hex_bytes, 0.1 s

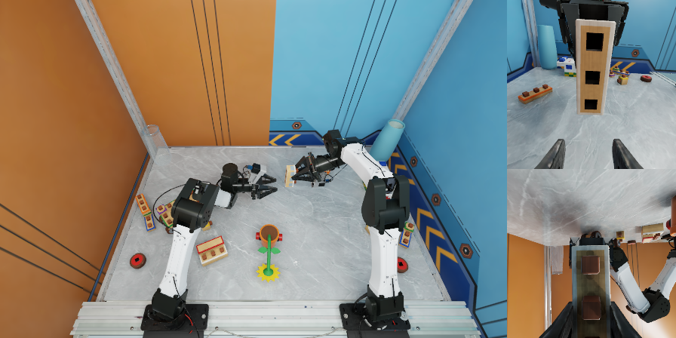R 148 707 576, -88 48 -4, 3 -3 -100, 31. L 75 772 575, 100 1 2, 2 -5 -100, 45. Camera 871, -1 76 65, 100 1 0

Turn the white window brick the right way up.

800800800800800800FFF7F98037FF800800800846
